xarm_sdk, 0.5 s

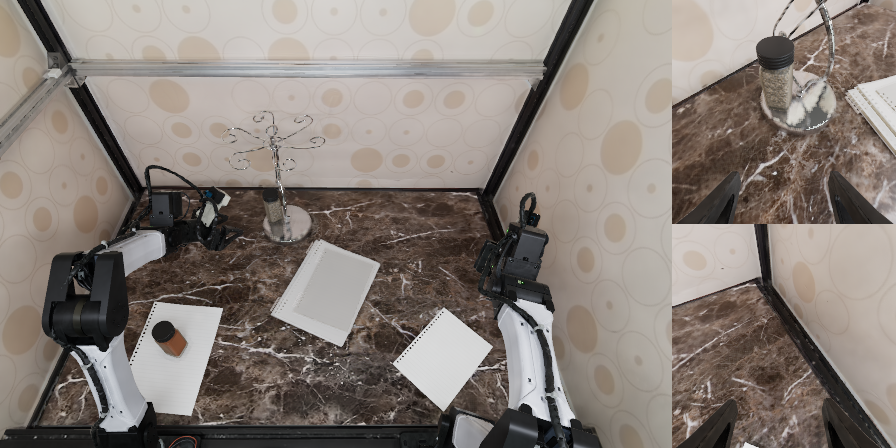R 333 -441 222, 70 -39 -60, -49 -87 0, 65. L 509 205 114, 58 -62 -53, -72 -69 3, 68. Camera -124 -57 886, 64 -2 -77, -1 -100 1
right.set_servo_cartesian([332.6, -440.7, 222.2, -179.7, -53.4, -29.6])
right.set_gripper_position(580)
left.set_servo_cartesian([509.4, 204.8, 114.1, 176.7, -58.0, -43.2])
left.set_gripper_position(603)

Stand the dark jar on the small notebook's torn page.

right.set_servo_cartesian([332.5, -440.7, 222.1, -179.7, -53.3, -29.6])
right.set_gripper_position(582)
left.set_servo_cartesian([553.0, 178.2, 94.5, 178.6, -58.6, -44.3])
left.set_gripper_position(602)
